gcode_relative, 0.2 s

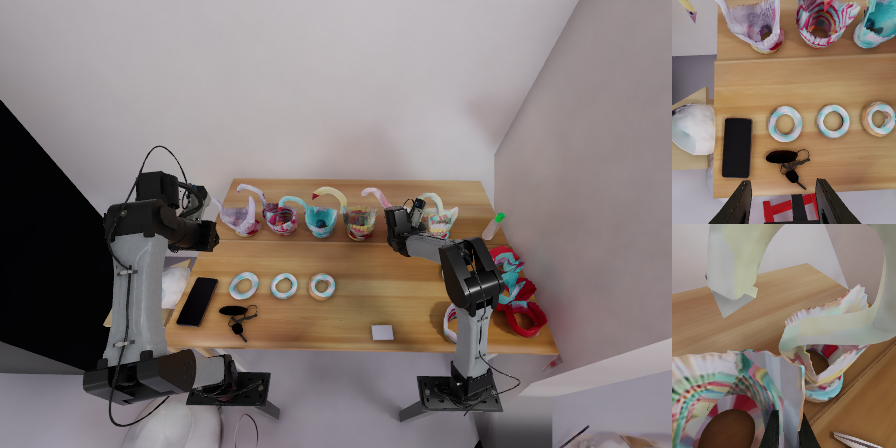R 515 -263 107, 71 -57 -42, -59 -80 11, 12. L 276 349 320, 47 -2 -88, -4 -100 1, 46. Camera -120 24 881, 63 1 -78, 2 -100 1

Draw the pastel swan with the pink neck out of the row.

T1 G91 G1 X-0.4 Y0.3 Z-0.4 A0.0 B0.0 C0.0 S10.0
T2 G91 G1 X0.0 Y0.0 Z0.0 A0.0 B0.0 C0.0 S45.9
